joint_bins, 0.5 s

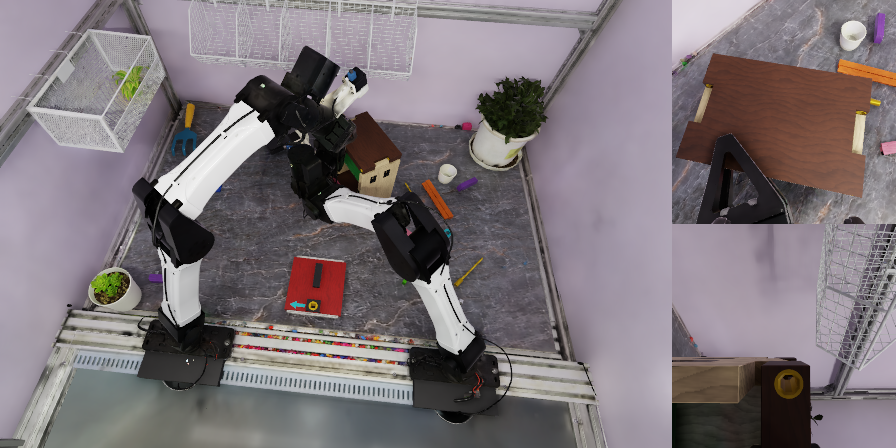R joints 49 131 93 33 73 -85, 482 -4 209, 90 -43 -1, 1 -1 100, 16. L joints -37 112 127 -61 3 8, 405 -5 313, 52 -46 -73, -70 -71 -5, 47. Camera -160 -30 888, 50 3 -87, 10 -100 2

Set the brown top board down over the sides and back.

128 128 128 128 128 128 0 128 128 128 128 128 128 135
